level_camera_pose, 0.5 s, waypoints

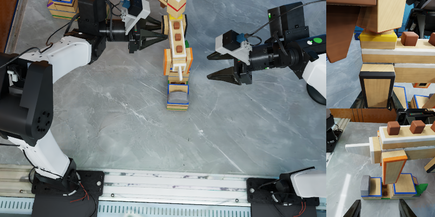R 129 587 308, -86 50 7, 5 -5 100, 48. L 2 603 423, 99 14 9, 9 2 -100, 31. Camera 792, 1 95 32, 100 -1 0
R532647327414550507505495600048 L501651356599514509509502400031

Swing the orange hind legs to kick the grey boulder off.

R532645326412548506505495600049 L505654353599513497497500400000
